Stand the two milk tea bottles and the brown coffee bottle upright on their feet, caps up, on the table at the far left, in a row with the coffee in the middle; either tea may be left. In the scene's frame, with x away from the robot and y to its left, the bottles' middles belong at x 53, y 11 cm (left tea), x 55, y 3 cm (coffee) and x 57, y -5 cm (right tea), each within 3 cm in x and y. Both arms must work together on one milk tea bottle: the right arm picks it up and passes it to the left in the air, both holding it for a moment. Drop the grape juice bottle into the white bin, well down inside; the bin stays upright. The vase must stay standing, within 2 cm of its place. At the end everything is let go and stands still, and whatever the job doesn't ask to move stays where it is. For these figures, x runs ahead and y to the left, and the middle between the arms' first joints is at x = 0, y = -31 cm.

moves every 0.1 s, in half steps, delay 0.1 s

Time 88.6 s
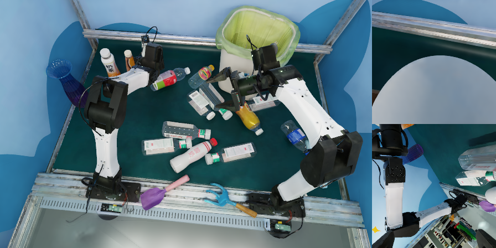C563 R523661362412547504538576447089 L459697434477554581597505524078

L530362409510502497500
L530362409510500497500
L519396418
L509432425
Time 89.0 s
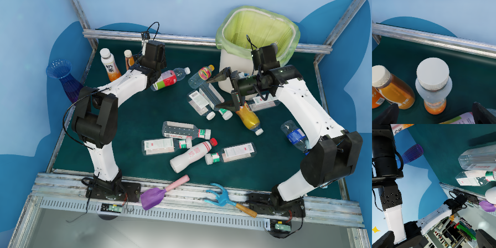C563 R523661362412547504538576447089 L465675423480548585597501522078

L501470446494498503500
L497486462494500503500
L496492476
L498486482
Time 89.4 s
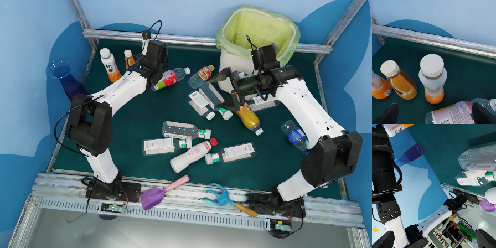C563 R523661362412547504538576447089 L466674418479550584597503523078

L499480484
L499480484
L499478486
L499478486
L499478486
L501478486
L499478486
L499478486
L499478486
L501478486
L499478486
